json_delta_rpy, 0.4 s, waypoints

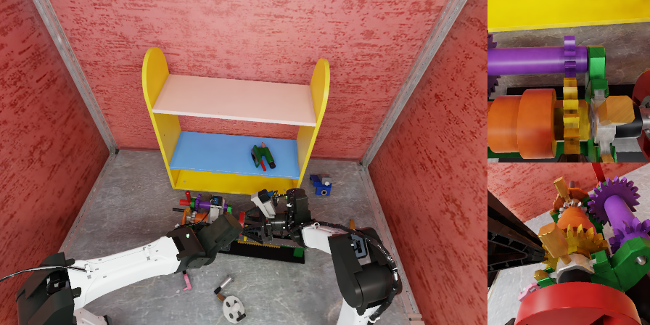R 332 -40 140, -1 98 -19, 91 -7 -40, 75. L 303 40 161, 71 -6 -70, -8 -100 0, 8. Camera -60 -33 882, 66 0 -75, 4 -100 3

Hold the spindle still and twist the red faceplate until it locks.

{"right": {"position": {"x": 0.9, "y": 10.9, "z": -1.5}, "rotation": {"roll": 0.0, "pitch": -0.1, "yaw": 0.2}, "grip": 0.37}, "left": {"position": {"x": -0.8, "y": -0.9, "z": -0.4}, "rotation": {"roll": 0.1, "pitch": 0.2, "yaw": 0.3}, "grip": 0.00}}
